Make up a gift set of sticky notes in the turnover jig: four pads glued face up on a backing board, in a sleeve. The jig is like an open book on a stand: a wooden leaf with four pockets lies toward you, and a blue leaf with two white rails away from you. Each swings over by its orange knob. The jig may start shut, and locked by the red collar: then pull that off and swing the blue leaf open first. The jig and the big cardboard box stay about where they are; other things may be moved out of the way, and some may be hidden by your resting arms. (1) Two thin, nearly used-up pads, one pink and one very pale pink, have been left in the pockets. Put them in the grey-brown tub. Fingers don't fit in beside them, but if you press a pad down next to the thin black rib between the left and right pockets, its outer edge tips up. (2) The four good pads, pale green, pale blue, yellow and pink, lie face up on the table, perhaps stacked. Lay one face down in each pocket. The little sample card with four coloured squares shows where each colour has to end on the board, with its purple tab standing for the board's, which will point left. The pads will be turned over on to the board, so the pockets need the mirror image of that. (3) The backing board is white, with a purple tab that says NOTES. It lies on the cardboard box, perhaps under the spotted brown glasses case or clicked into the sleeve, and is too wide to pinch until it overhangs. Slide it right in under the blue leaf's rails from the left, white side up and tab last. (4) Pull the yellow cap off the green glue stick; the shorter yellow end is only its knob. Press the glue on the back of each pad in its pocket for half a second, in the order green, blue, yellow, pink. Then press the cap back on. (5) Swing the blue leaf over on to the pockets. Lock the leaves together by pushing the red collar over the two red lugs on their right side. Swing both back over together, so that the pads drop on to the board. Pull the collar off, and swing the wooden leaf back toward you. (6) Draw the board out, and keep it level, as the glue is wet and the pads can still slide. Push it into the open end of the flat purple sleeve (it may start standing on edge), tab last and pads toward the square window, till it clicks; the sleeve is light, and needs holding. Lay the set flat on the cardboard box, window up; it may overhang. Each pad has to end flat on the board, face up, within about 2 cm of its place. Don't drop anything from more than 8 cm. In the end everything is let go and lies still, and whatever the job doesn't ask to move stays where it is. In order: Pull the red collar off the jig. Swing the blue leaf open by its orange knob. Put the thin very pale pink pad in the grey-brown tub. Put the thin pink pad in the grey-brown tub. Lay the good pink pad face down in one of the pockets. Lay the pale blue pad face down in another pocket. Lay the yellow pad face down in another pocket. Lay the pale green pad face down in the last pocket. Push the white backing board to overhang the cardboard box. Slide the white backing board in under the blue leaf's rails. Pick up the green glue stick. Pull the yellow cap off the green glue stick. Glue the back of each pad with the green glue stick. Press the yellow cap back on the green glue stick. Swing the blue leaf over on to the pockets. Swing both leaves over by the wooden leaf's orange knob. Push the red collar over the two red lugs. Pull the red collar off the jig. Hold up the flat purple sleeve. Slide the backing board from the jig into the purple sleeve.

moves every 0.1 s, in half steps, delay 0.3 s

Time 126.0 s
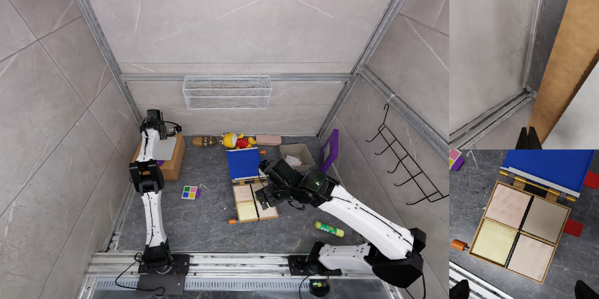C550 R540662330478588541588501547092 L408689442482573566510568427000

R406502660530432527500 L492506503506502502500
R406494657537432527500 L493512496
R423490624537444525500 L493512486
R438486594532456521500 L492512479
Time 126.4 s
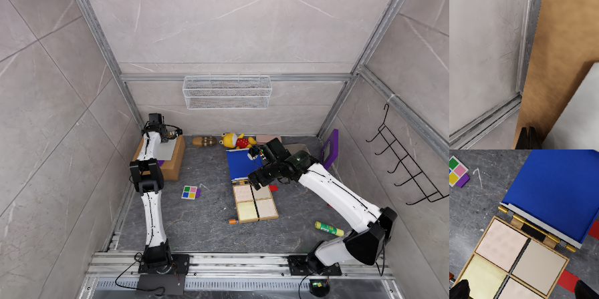C550 R532667354466587536578505563092 L408695443483574565510567426000

R459486552522470514500 L493514472
R474484533516482512500 L492516469
R486490519509490508500 L492516466
R491496516506494505500 L491518465
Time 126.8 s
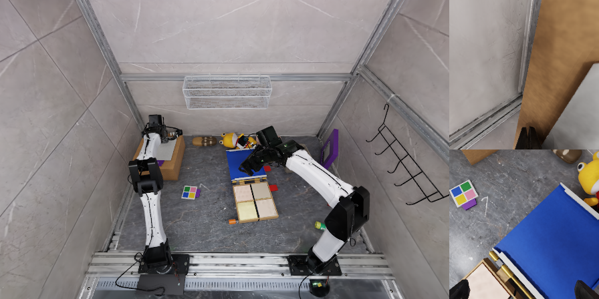C550 R522668372449578536560502580092 L408695442482572567510569428000

R495500514503496505500 L491518465
R495500514 L491520462493500499500
R497502513 L491520462493500499500
R498504509 L492522461493500499500
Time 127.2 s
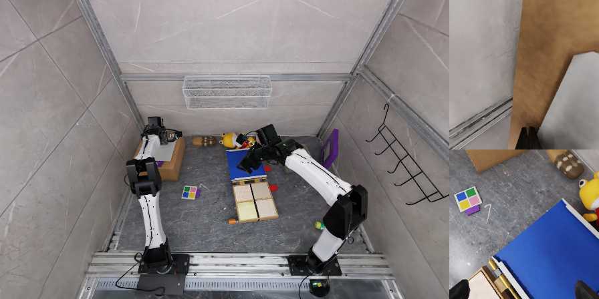C550 R520667373445575536555500584092 L408695439483571568509570429000

R497502503 L490522459493500499500
R499500501 L492524458492500501500
L492524458490500499500
L492526458490500499500
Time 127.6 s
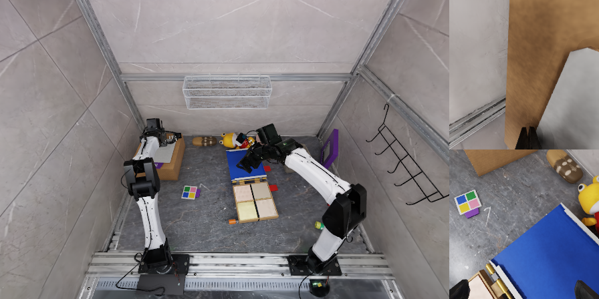C550 R520667375443574536554500584092 L408695436483571568509570430000

L492526458490500499500
L492526455490500499500
L492528455490500499500
L492528455490500499500
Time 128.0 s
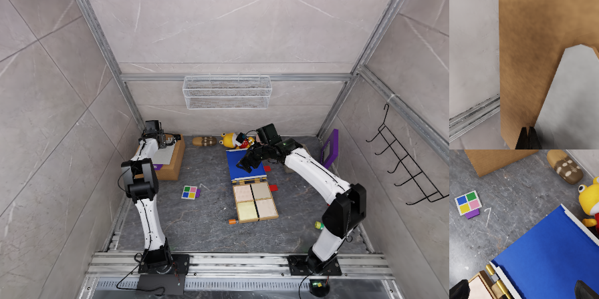C550 R520667375443574536554500584092 L408694433483571569509571430000

L493528456490500499500
L493528456490500499500
L495528461490500499500
L495528463490500499500
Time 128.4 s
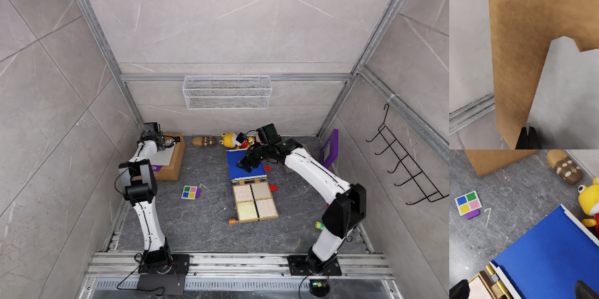C550 R520667375443574536554500584092 L407694429483571569510571430000

L494528471492500501500
L494528473489500501500
L494528476489500501500
L494528476489500501500
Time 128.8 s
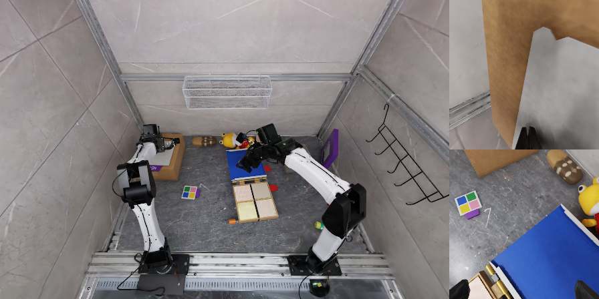C550 R520667375443574536554500584092 L407694426483570569510571430000

L496526478489500501500
L494522479489500501500
L496512483490500499500
L496504489490500499500
L497488492490498499500
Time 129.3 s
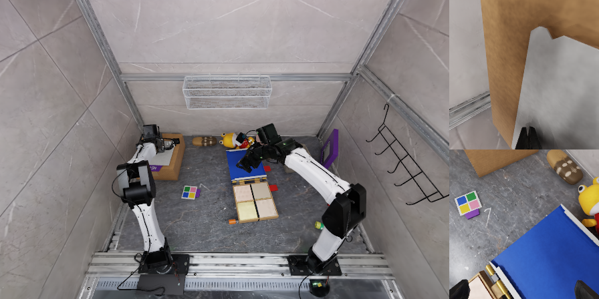C550 R520667375443574536554500584092 L407694426483570569509571430000

L497472495492498501500
L497450500
L495434506
L495442506
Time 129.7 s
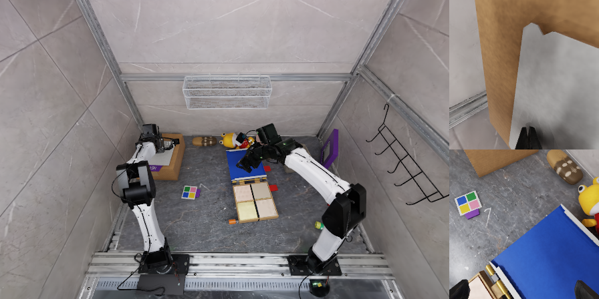C550 R520667375443574536554500584092 L407694425483572567509569428000

L496454504
L496476502
L496482502
L495482506
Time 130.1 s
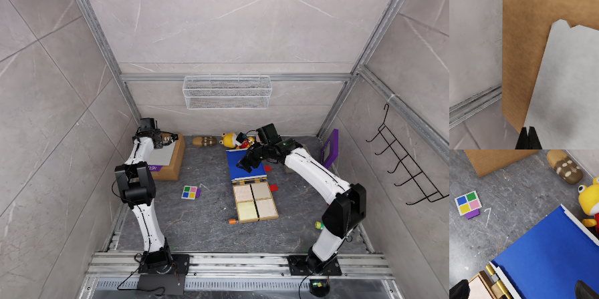C550 R520667375443574536554500584092 L407686425483574565510567427000

L495478509506500502500
L495478512507500501500
L495476512509500502500
L495478512507498501500
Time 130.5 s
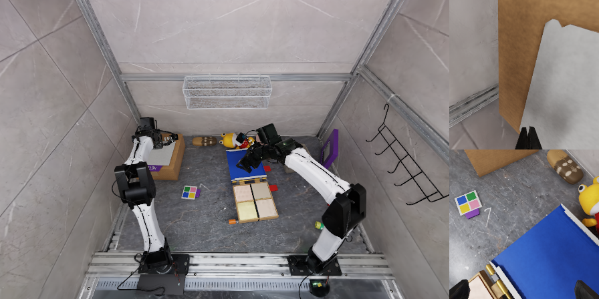C550 R520667375443574536554500584092 L407686423484576563510565425000

L496486510
L498488509
L497496503
L499502501
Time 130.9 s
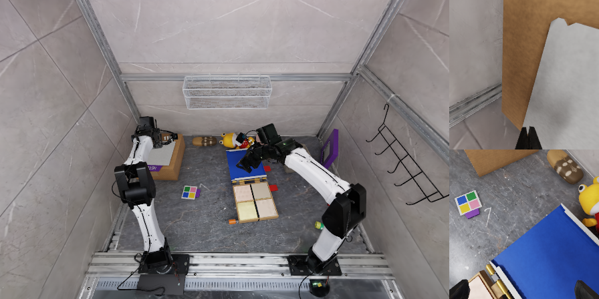C550 R520667375443574536554500584092 L407685424483575564510566426000

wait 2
L499504501
L499504501
L500504500
L500504500
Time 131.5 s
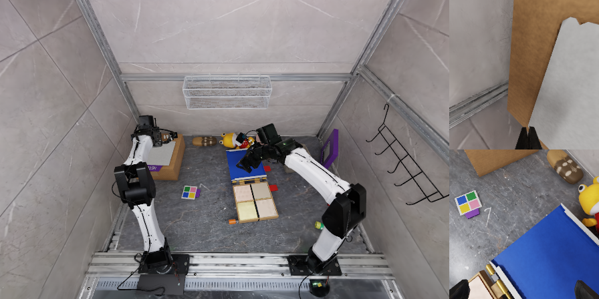C550 R520667375443574536554500584092 L407683425483573566510568427000

L499506499
L500506500
L500506503
L500508503
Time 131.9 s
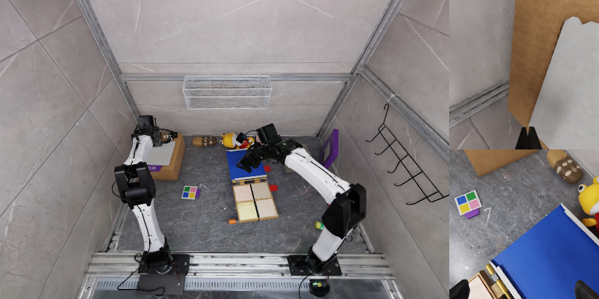C550 R520667375443574536554500584092 L407683425483573566510568427000

L499510510496502502500
L500514516494502500500
L500518521492502501500
L503530518487502499500
L505538512484502500500
L508540509483502498500
L509538508483502498500
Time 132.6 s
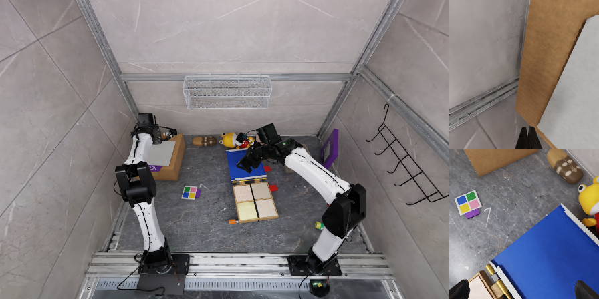C550 R520667375443574536554500584092 L406681429482572567510569429000

L508536509484502500500
L507536507484502500500
L509538505483502498500
L509538502484502497500
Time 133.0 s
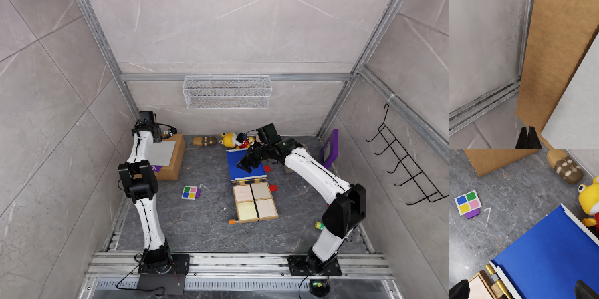C550 R520667375443574536554500584092 L405683432482574565510567427000

L509538502484502497500
L511538499484502497500
L511536502486502498500
L511540499486502498500
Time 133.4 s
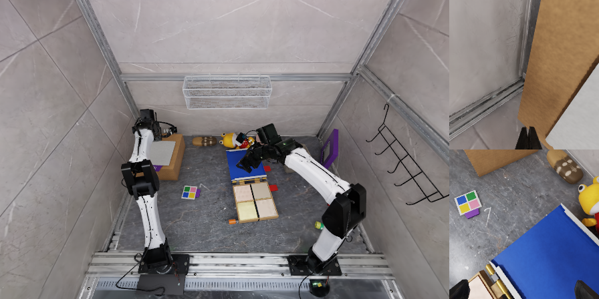C550 R520667375443574536554500584092 L404684434482575564510566425000

L511542496486502498500
L512548495486502498500
L512550495489502498500
L512552495489502498500
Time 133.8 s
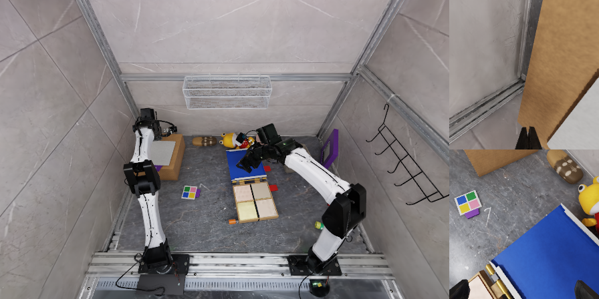C550 R520667375443574536554500584092 L404685436482576562511564424000

L514558493490504499500
L512554495493504499500
L512548495493504499500
L511522499
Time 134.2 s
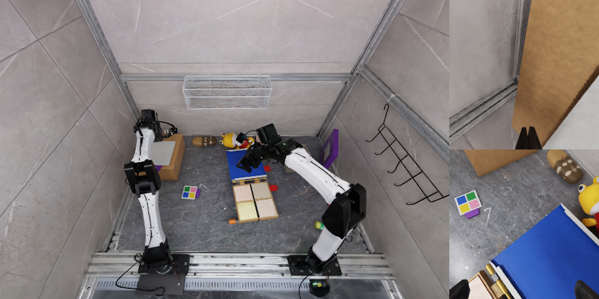C550 R520667375443574536554500584092 L404688436482578560511562422000

L511512499
L512514489
L512514481
L512514471494504500500
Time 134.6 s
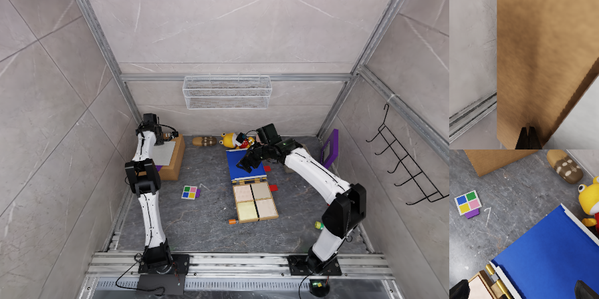C550 R520667375443574536554500584092 L404695435482580558511560421000

L512514465493504499500
L513516461490504499500
L513516461490504499500
L513516461490504499500
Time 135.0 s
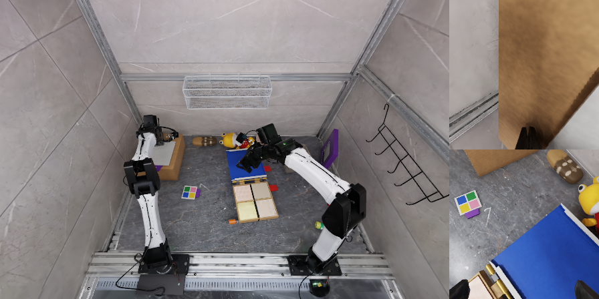C550 R520667375443574536554500584092 L404695435482577561511563423000

L513518458489504498500
L513518458489504498500
L512518457489504498500
L511520454487504499500
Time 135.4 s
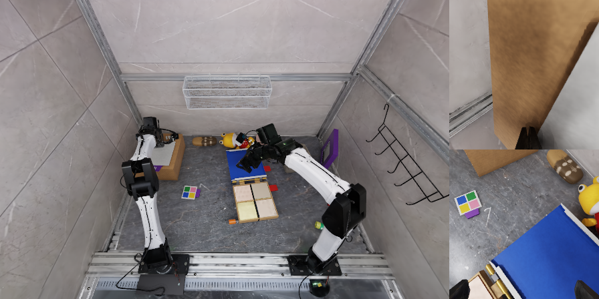C550 R520667375443574536554500584092 L404695433482577561511563423000

L510522453487504499500
L507522453486504498500
L507522453486504498500
L506524454486504498500
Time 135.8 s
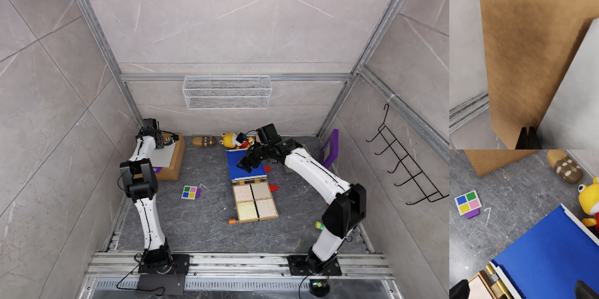C550 R520667375443574536554500584092 L405695429482576562511564424000

L504524453486504498500
L506524457486504498500
L506526463487504497500
L507526468487504497500
